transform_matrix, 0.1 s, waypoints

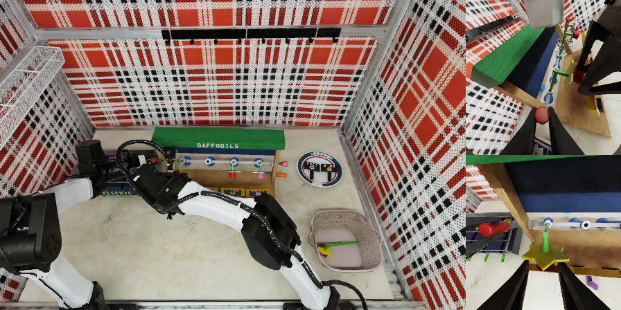R 362 116 174, 80 5 -60, 2 -100 -6, 44. L 416 189 195, 46 -86 -21, -76 -26 -60, 19. Camera -130 -72 877, 64 1 -77, 0 -100 -1
right matrix: 0.604 0.018 0.797 0.362 -0.038 -0.998 0.051 0.116 0.796 -0.061 -0.602 0.174; gripper: 0.044
left matrix: -0.462 -0.758 0.460 0.416 -0.439 -0.255 -0.861 0.189 0.770 -0.600 -0.215 0.195; gripper: 0.019

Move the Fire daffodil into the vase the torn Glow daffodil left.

right matrix: 0.596 0.003 0.803 0.368 -0.049 -0.998 0.040 0.114 0.801 -0.064 -0.595 0.175
left matrix: -0.475 -0.756 0.451 0.416 -0.430 -0.248 -0.868 0.189 0.768 -0.606 -0.207 0.195; gripper: 0.000
